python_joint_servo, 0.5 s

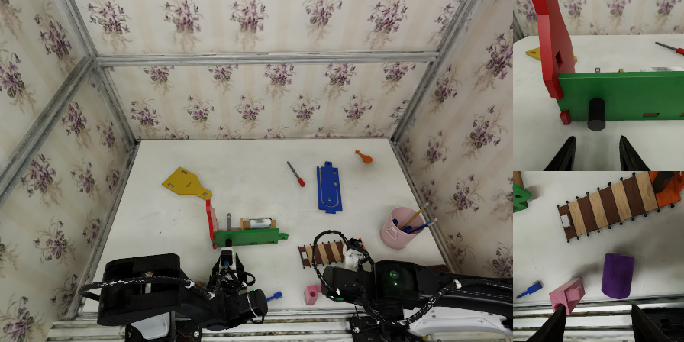R joints 76 52 41 -68 20 86, 90 -166 111, 39 10 -91, -15 -97 -17, 61. L joints -80 90 17 11 -74 -62, 195 135 53, 97 5 -25, 5 -100 -1, 42. Camera -149 59 875, 64 -2 -77, -2 -100 0
right.servo_j([1.332, 0.904, 0.716, -1.183, 0.350, 1.503])
right.gripper.move(0.061)
left.servo_j([-1.394, 1.571, 0.288, 0.188, -1.287, -1.077])
left.gripper.move(0.042)

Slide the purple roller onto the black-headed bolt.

right.servo_j([1.288, 0.906, 0.638, -1.170, 0.378, 1.544])
right.gripper.move(0.062)
left.gripper.move(0.041)
